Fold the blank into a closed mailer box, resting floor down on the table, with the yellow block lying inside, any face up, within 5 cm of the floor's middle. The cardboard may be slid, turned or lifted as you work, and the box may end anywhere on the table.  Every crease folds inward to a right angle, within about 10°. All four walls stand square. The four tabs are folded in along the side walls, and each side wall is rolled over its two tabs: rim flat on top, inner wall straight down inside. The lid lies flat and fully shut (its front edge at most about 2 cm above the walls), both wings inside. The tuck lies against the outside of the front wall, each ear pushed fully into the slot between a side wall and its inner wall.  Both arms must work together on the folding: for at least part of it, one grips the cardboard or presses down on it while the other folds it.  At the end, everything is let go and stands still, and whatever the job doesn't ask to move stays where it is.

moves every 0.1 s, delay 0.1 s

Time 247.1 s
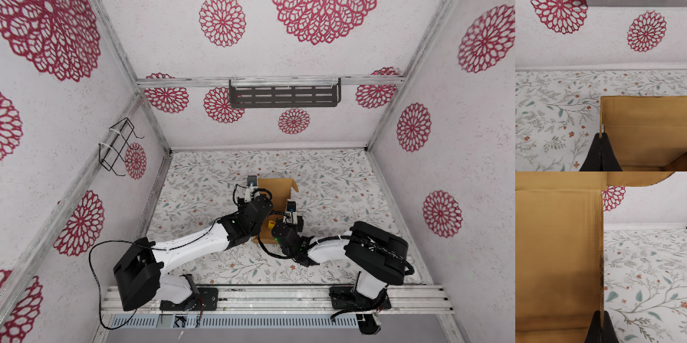C551 R528694360511519598599498489002 L494667365503531595600501497002

R501501500500500500538 L499500500500499501534
R499501500499499500522 L501501500499501500520
R498502500 L505504499498504500500
R497502500 L507506499497505500500
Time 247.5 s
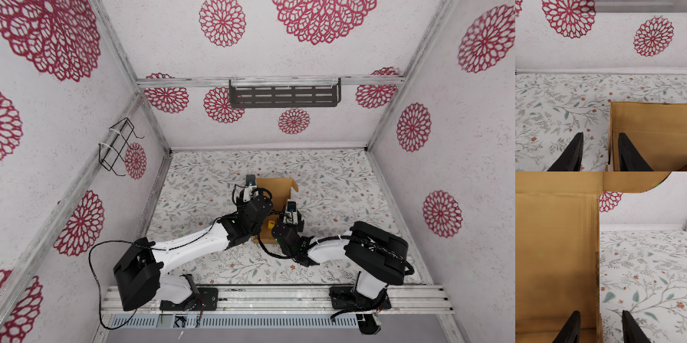C551 R529694360513519597599497488039 L491665366498529596600502502035

R496500500 L507506499497505500500
R495499495500498502500 L507504494497505499500
R495498490500498503500 L507503489497505499500
R495497486500498503500 L507502485497505499500
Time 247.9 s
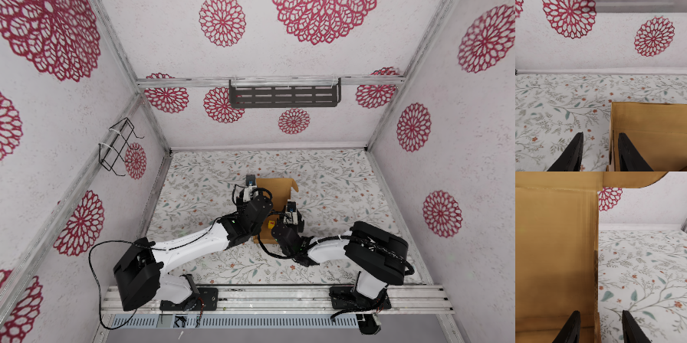C551 R530694360514519597599495487039 L491665366497529596600503502035

R495495484500498504500 L506499482497505499500
R497493482500499505500 L506498479497505498500
R498492480500499505500 L505499477497504498500
R499493478500500505500 L505499476497504498500
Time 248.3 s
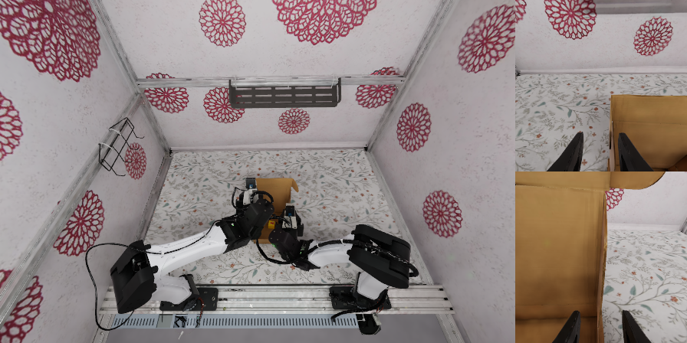C551 R528693355513519597599493488039 L491664361497528596600503502035

R499494478500500505500 L505499475496504498500
R504482483498496505505 L504500482496504498500
R508469489497492505505 L503502489496503498500
R511458492496488506500 L503505494496503499500
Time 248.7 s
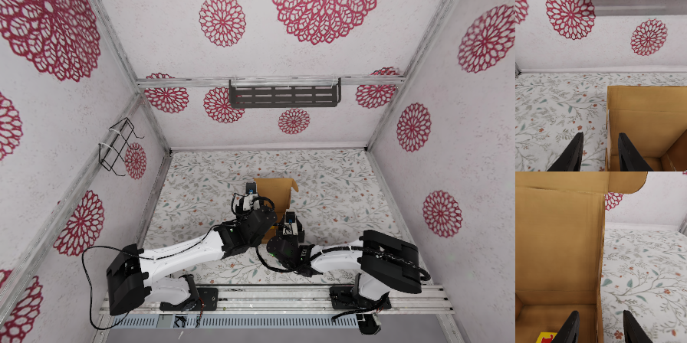C551 R528690349511519598599494490042 L492662356498528596600503501035

R510461492494484503500 L504507495496504499500
R509470493492482499500 L506506496497505499500
R508475493491481496500 L506506496497505499500
R506476491490480495500 L506506496497505498500
